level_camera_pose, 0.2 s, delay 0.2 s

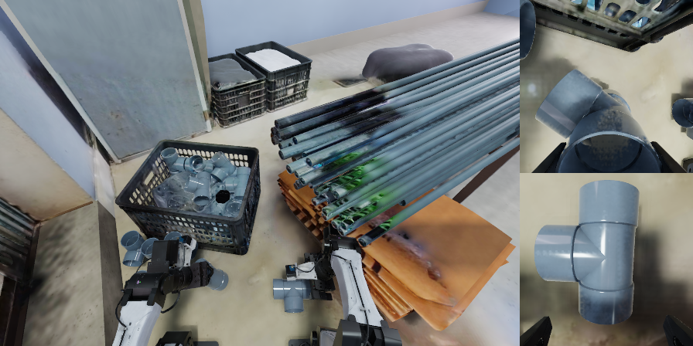R 142 789 232, -31 95 -4, -3 4 100, 94. L -209 729 242, 30 87 40, 94 -33 2, 66. Camera 888, -2 73 68, 100 3 0
R535697308469595496497504600094 L448682311530587540594467502066

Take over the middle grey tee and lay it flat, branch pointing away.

R512690314433571479484514598095 L463677310570561538571444458054
